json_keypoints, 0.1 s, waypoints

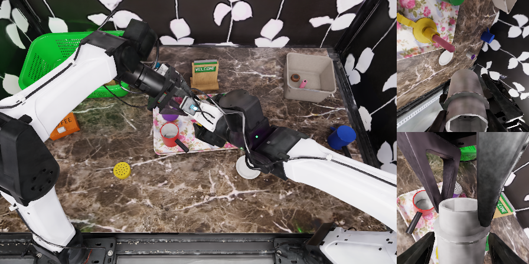R 322 -22 186, 66 51 -55, 75 -49 45, 65. L 331 15 210, -17 -79 -58, 32 -60 73, 42. Camera -3 -2 719, 45 -1 -89, 0 -100 1
{"right": {"points": [242.3, -82.8, 251.7, 290.1, -1.1, 166.5, 353.8, -42.6, 205.1]}, "left": {"points": [351.3, 110.0, 280.5, 340.9, -4.0, 233.1, 320.7, 33.6, 187.8]}}

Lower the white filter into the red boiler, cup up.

{"right": {"points": [239.8, -86.1, 253.3, 286.0, -4.2, 167.2, 351.0, -45.7, 205.7]}, "left": {"points": [350.9, 110.1, 282.7, 338.7, -0.2, 230.5, 322.2, 30.1, 194.3]}}
